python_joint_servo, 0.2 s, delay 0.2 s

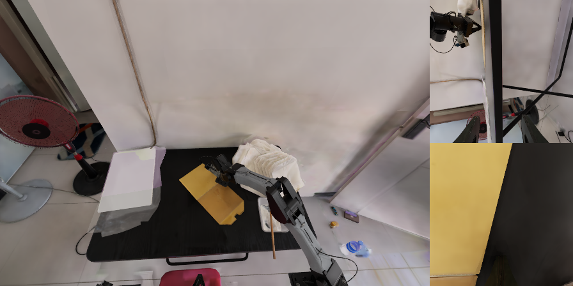R joints 37 145 117 -33 16 -27, 503 -67 15, 54 6 -84, 74 -51 43, 2. L joints -111 146 81 -78 -69 -55, 41 61 3, 97 -8 -21, -21 0 -98, 45. Camera -74 16 894, 69 -5 -73, -6 -100 1
right.servo_j([0.651, 2.533, 2.045, -0.578, 0.275, -0.473])
right.gripper.move(0.002)
left.servo_j([-1.944, 2.540, 1.408, -1.356, -1.213, -0.965])
left.gripper.move(0.045)

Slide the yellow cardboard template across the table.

right.servo_j([0.732, 2.500, 1.956, -0.573, 0.302, -0.378])
right.gripper.move(0.003)
